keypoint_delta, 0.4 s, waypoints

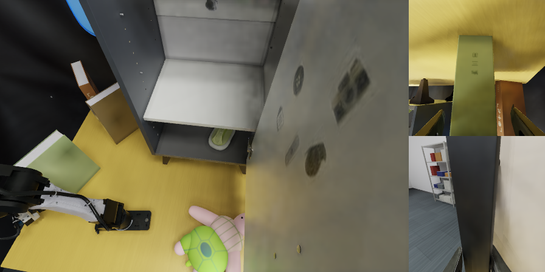R 147 346 16, -90 1 -44, -44 0 90, 28. L -570 741 261, 39 67 63, -86 2 51, 71. Camera 834, -1 84 55, 100 2 0

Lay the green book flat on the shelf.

R501503497486500527511500477 L511495511495500501502503494
